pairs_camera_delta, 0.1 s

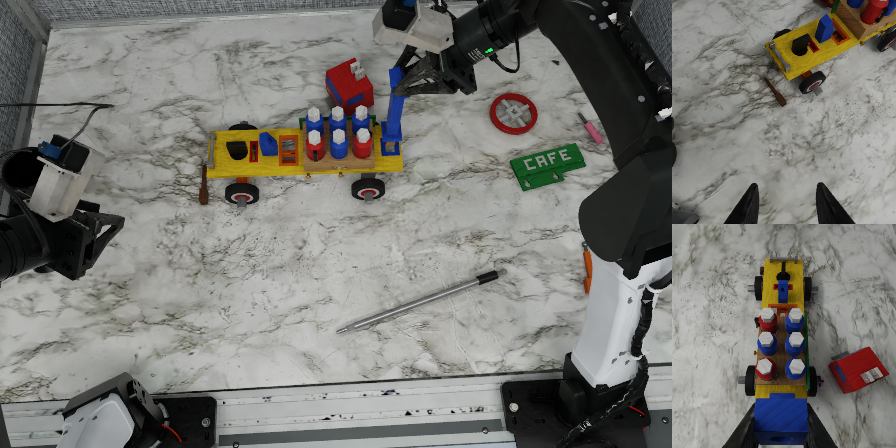R 86 -190 677, -71 29 65, -4 -93 37, 28. L -288 -8 635, 34 -25 91, 88 42 -22, 37. Camera 790, -1 -38 -93

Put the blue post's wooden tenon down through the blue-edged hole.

R: position x=+0 y=+0 z=+0 grip=-28 | L: position x=-3 y=-3 z=-2 rotation rx=+1.2 ry=-1.3 rz=+0.0 grip=+1
